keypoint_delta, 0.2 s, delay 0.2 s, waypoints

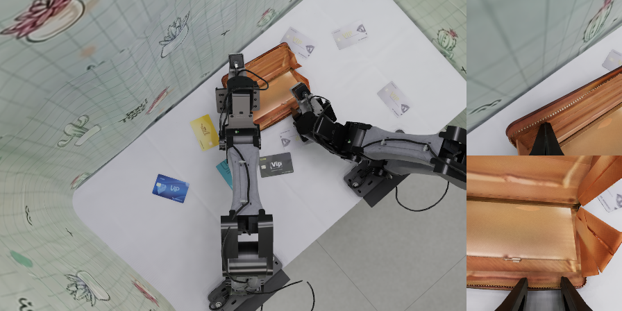R 167 1261 240, -37 72 58, 83 -3 56, 36. L 3 1193 291, -5 71 70, 100 0 7, 0. Camera 1280, 0 100 9, 100 0 0

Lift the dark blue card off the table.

R510454478505506496493502496 L495405460514500501488500499
